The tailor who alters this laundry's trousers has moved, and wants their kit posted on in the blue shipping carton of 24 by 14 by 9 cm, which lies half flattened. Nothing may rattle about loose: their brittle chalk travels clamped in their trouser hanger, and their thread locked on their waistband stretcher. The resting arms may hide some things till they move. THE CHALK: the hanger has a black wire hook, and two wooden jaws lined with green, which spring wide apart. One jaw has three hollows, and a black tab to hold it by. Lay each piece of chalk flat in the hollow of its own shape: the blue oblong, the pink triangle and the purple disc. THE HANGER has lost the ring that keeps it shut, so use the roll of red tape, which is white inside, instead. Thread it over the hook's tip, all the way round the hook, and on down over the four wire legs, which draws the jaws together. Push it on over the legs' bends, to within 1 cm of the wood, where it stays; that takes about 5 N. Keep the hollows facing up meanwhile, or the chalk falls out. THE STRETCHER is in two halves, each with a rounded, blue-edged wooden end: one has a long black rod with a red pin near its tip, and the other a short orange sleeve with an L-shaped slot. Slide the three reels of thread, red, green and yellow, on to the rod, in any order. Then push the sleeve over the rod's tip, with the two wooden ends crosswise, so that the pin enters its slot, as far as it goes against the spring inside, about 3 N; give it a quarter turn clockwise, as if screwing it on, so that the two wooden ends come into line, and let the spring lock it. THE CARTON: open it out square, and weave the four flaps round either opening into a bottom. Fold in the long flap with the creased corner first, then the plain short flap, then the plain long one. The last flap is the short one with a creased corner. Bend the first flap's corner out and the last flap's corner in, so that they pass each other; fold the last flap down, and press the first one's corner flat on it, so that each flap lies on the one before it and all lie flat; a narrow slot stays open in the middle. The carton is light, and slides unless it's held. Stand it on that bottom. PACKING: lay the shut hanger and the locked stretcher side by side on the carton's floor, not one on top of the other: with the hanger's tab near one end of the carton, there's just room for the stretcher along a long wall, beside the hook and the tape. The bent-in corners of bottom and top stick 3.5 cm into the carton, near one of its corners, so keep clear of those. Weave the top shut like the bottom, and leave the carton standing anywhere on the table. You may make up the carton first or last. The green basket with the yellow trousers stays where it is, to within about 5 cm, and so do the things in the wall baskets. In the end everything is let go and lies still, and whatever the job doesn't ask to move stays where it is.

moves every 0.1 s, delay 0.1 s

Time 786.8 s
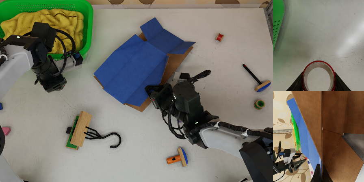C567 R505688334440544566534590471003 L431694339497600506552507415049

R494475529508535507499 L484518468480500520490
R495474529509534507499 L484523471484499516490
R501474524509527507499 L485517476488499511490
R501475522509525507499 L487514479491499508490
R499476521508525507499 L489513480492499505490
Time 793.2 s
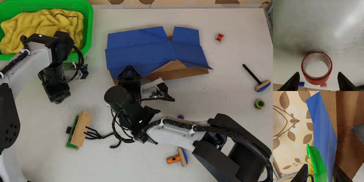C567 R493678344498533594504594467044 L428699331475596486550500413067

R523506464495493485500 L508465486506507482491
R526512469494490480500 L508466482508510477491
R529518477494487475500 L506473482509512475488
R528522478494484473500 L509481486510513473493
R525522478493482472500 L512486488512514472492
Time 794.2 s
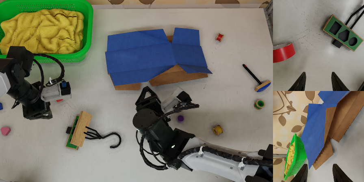C567 R509680325487540591553580472044 L429691311525597493529486405045

R524525477492480472500 L514493491517515470500
R524526476492480472500 L514494492517515470500
R525526476492480472500 L514497491517515470500
R525527475491480472500 L514498491518516470500
R525528474491480472500 L519505495517517474500
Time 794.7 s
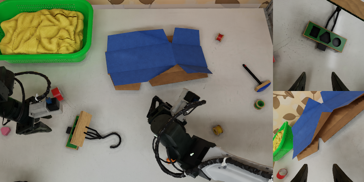C567 R518683319483547587578560482044 L430694302553585495514486402045

R525529474491480472500 L523512498516518477500
R526530473491480472500 L520508504514514483500
R527531473490481472500 L514500508513509488500
R527530472490481472500 L509492512512505492500
R527531472490481472500 L508491511509502493500
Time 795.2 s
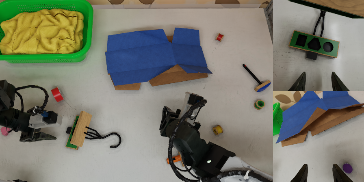C567 R525685313482554582592538496044 L433700299564576492499491400045

R520529476491485478500 L507491509508501494500
R519529477490486480500 L507492509507501494500
R518528479490487481500 L507492508506501495500
R519526479491488483500 L507492508506501495500
R515524481492490486500 L506492507506501495500
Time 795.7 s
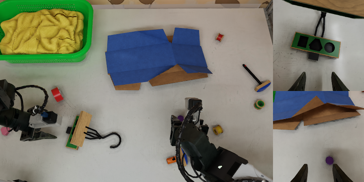C567 R532689308483561578598514510044 L434699299565576493498493400045

R512526485492491488500 L506492507506501495500
R510527489492492490500 L506492508506501495500
R510527491492493491500 L506492507506500495500
R508527492492493492500 L506492508506500495500
R506526492493493493500 L506492507506500495500
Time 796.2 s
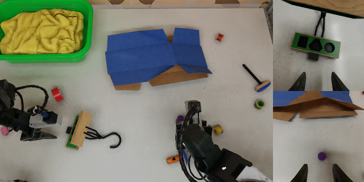C567 R535692307485564575599504516044 L434699299565576493497494400045

R504523493494494495500 L506492507505500495500
R502518493495495497500 L506492507505500495500
R501515494495496499500 L506491507505500495500
R501513493495497500500 L506491507505500495500
R501514493495498500500 L506491507505500495500
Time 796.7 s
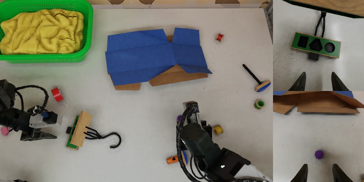C567 R536695307486566574598499519044 L434700299565576494497494400045

R501514493495498500500 L506491507505500495500
R501513493495498500500 L506491507505500495500
R501513493495498500500 L505492507505501495500
R501513493496498500500 L504494506505501496500
R501513493496498500500 L502495505504501498500
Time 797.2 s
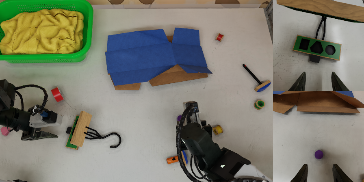C567 R536695307486567573598499520044 L435699300568574495497495400045

R501513493496498500500 L501496504503500499500
R501513493495498500500 L500497504
R502514492495498500500 L500497504
R501512493496499500500 L500497504
R501510494496499500500 L500497504
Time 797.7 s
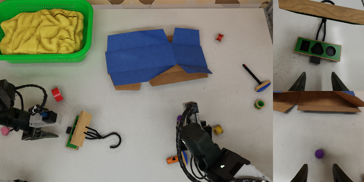C567 R536696307486567573598499520044 L435698300568573495497496400045

R501509495496499500500 L500497504
R501509495497499500500 L500497504
R501508495497499500500 L500497503
R501508495497499501500 L500498503
R501509495497499500500 L500499502
R501508495497499500500
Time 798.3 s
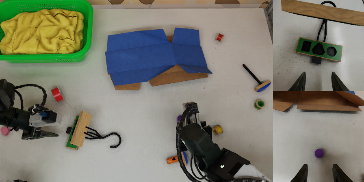C567 R537696306486567573598499520044 L435698301569573497497498400045

R501508495497499501500
R501508495497499501500
R501508495497499501500
R501508495497499501500
R500507495497499501500
R499513502497499501500 L505506502501503500500
R498517507497499501500 L510512502501506500500
R497519508497499501500 L512515502500507500500
R496517508498498501500 L510517501499506500500
R495512507499498502500 L508516501499504500500
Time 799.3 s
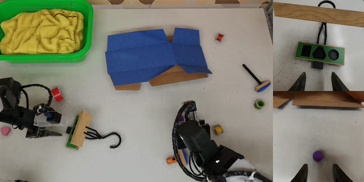C567 R537700309488569571598497519044 L438700301568573494491500400045

R495509508500498503500 L506514500499503500500
R495510506499498503500 L506514499498503500500
R496507503499498503500 L503511498497502500500
R497508502499498502500 L503511497497502500500
R497508502 L503511497
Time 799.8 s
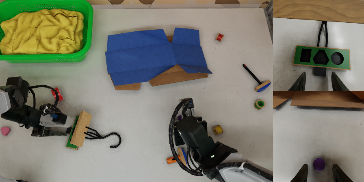C567 R535703312487568572598498520044 L441703302568573491486501401045

R498512503 L505512496498502500500
R499511502498499501500 L504512496497502500500
R499507500498499502500 L502511495497501500500
R498504499498498502500 L501509494496500500500
R499504498498498502500 L500508494496500500500
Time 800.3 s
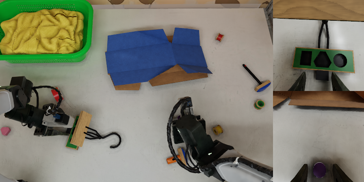C567 R535705314487569572598498520044 L442704303567573491484503401045

R499504497498499502500 L500507493496500500500
R499505497 L500507493496500500500
R499505497 L500507493496500500500
R499505497 L500507493496500500500
R500505496498499501500 L500507493496500500500
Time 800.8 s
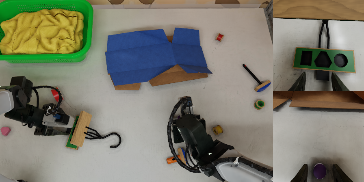C567 R535704314486568572598498520044 L442704303567573491484503401045

R500506496497499501500 L500507493496500500500
R500506496497499501500 L500505494497500500500
R500506496497499501500 L499504495
R500506496497499501500 L499504495
R500506496497499501500 L499504496
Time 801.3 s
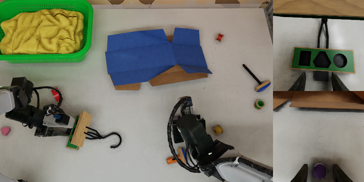C567 R535704314486568572598498520044 L442705302568573490484501401045

R500505496 L499504496
R501505496 L499504496
R501504497 L499504496
R502504497 L499504496
R502504497 L499504496
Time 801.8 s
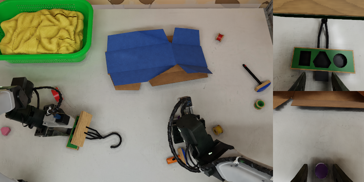C567 R534705314485569571598500521044 L443705302568572490484501401045

R502504497 L498504496
R502504497 L498503497
R502504497 L498502498
R502504497 L498501500
R502504498 L498501500
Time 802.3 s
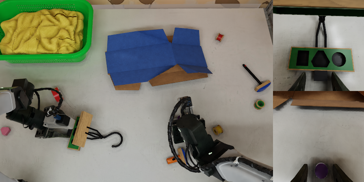C567 R534705313485569571598500521044 L443706301569572488484499401045

R501503498 L498500501
R501501499 L498500501
L498500501
L498500501
R501500499500500500460 L498500501501500501460
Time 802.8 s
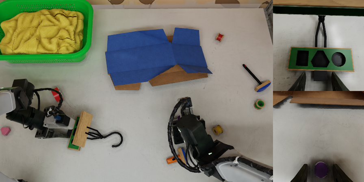C567 R535705313485570570598499521044 L443706301569572488484499401045

R501500499500500500460 L498500501501500501460
R501500499500500500478 L498500501501500502476
R501500500500500500481 L498500501501500501479
R501500500500500500481 L498500501501500501479
R501500500500500500481 L498500501501500501479
R501486499 L501495500501495501490
R501472499 L505489499501490501490
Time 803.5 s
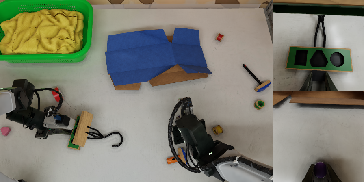C567 R535706313485570570598500521021 L443706301569572488484499401022

R500473500 L510488498501484502490
R497479503 L513489500502480501490
R499493501 L515491502502476500490
R500498500 L515492505502474499490
R498495502 L516491508503473498490
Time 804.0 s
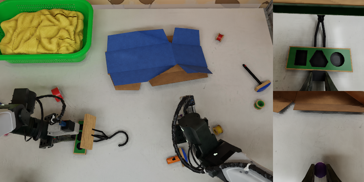C567 R535700312485570570598500521021 L447705295568574499502497400022

R497493504 L516491510504472498490
R497493504 L516491511504471499490
R496492505 L515490513505470499490
R496492505 L514489515505469498490
R496492505 L513489515505468498490
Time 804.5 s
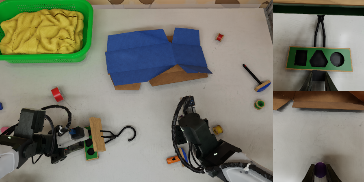C567 R536701312485571569598499521021 L454705289565574517529497404022

R496492505 L513489515505467498490
R496492505 L512488514505466498490
R496492505 L511489514505464498490
R497494503 L509489514504462497490
R499498501 L508489515505461497490
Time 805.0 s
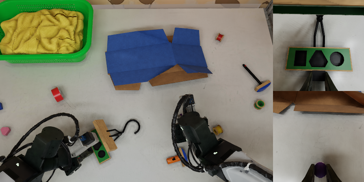C567 R535699313485570570598500521021 L462705285556576533552499415021

L507489515505461496490
L506489515505460496490
L508487516506461495490
L508486517506461495490
L508486516506461495490
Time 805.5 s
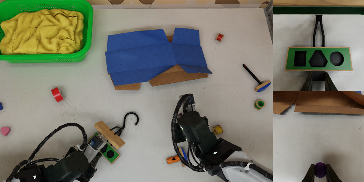C567 R535699313485570570598500521021 L468705283542576549575500434021

L507486516506462495490
L507487515506463495490
L505489514506464496490
L505489514506466497490
L506489515506467497490
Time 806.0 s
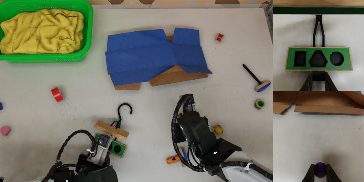C567 R535699313485570570598500521021 L474705284521576562594502465022

L506489516506468497490
L507489516507469497490
L507489516507470498490
L506489516507472498490
L506489517507474498490
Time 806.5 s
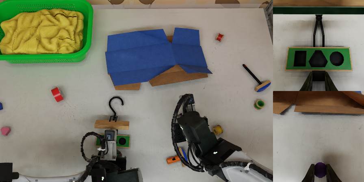C567 R535699313485570570598500521021 L480706287499575566600502499022

L501488514507481499490
L500489515506484499490
L499489515506485500490
L502490517506486500490
L503490514506489500490
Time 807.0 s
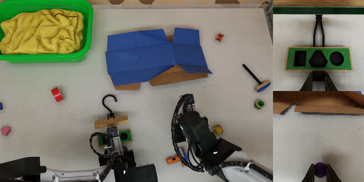C567 R535699313485570570598500521021 L482706290484575564598502521021

L501492512506492500490
L500495511506493500490
L500498511506494500490
L500498511505495500490
L500497509504496500490
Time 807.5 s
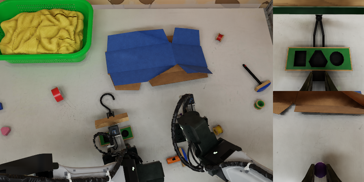C567 R535699313485570570598500521021 L483706292481574565596501527021

L499497508504497501490
L499497508504497501490
L499497508504497501490
L499497508503498500490
L499497508503498500490
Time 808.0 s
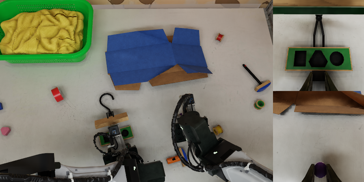C567 R535699313485570570598500521021 L483706292480573565596501529022

L499497508503498501490
L499497508503498500490
L499497508503498501490
L499497508503498500490
L499497508503498500490
L499497508503498501490
L499497508503498501490
L499497508503498500490
L499497508503498500490
L499497508503498500490
L499497508503498500490
L499497508503498500490
L500497506503499500490
L501497504503499500490
L502497503
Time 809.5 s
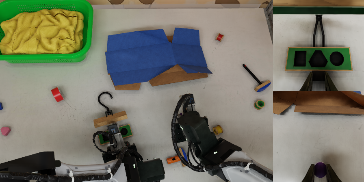C567 R535699313485570570598500521021 L482706293479573565595501530022

L502497503
L502497502
L502497502
L502497502
L502497502502500500520
L502497502502500500520
L502497502502500500518
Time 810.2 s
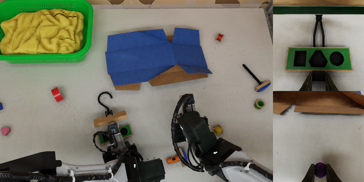C567 R535699313485570570598500521021 L482706293478572565595501531031

L503495502
L503495502
L503495502
L506485492
L509474481
L507474481
L490474480
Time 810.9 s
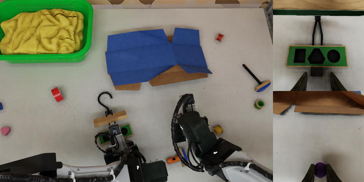C567 R535699313485570570598500521021 L485704291479572566595500531040

L471473483
L468474487
R487498495499499500490 L462476490501498501500
R475497490 L458482492
R465496486497498500490 L451485494
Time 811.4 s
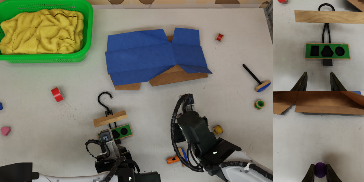C567 R533698313484570570597499522021 L477697286478572566595499532040

R465498484496500499490 L449485496501499501500
R469500484495502499490 L451485498
R470501483495502498490 L451487500501498501500
R472502483495502498490 L450489503
R472502483495502497490 L450490504
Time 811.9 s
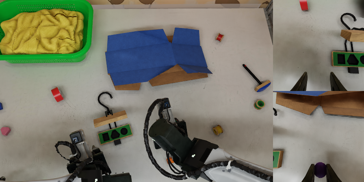C567 R516695307479572567596501528021 L459692285477572566594498535040

R472502483496502497490 L449491504501500503500
R472502483496502497490 L450492506501501504500
R473502482496502497490 L451493508501501505500
R473502483496502496490 L451494509501502505500
R474504485496502496490 L452495511501503506500
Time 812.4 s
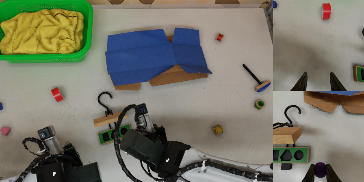C567 R500693301478574563595502531021 L440690287475572564591496541040

R476506486496501496490 L453496512501504506500
R478509487496501495490 L456497514501505507500
R489509491497501495490 L474499510501507506500
R497514497498502496490 L479501511500509505500
R505520503499502496490 L479503514499510504500
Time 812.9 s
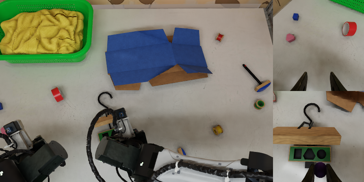C567 R487692297478577560595503532021 L420688291469570564589497546040

R504525506499502496490 L469502519500507502500
R503522506500501497490 L485500517501510501500
R504516504 L491500522501514502500
R505510502 L491500527502516501500
R507510500 L478498531505511500500
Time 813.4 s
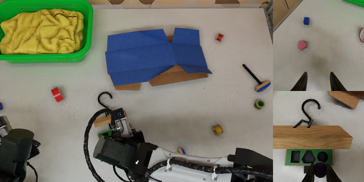C567 R486696298479577560595502531021 L406690293464573559586503550040

R508510500500500497490 L490494529507513500500
R509511500499500496490 L492493535508516501500
R509511499499500496490 L489493540509515501500
R509511499499500496490 L475494541510509501500
R509511499499500496490 L485490537511510502500
